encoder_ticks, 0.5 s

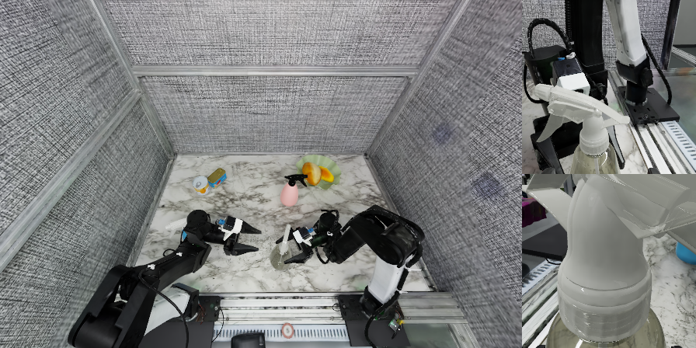R joints 31 111 22 80 -78 -7, 158 -15 104, -34 94 -7, 94 34 -2, 68. L joints -17 72 16 57 81 0, 162 79 204, -16 -99 0, -99 16 1, 50. Camera -55 65 796, 64 0 -77, -1 -100 0
2397,3307,2295,2958,1157,1970,68,1854,2869,2226,2693,2973,2045,50

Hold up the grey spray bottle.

2398,3310,2299,2956,1153,1966,93,1854,2869,2226,2695,2973,2045,51
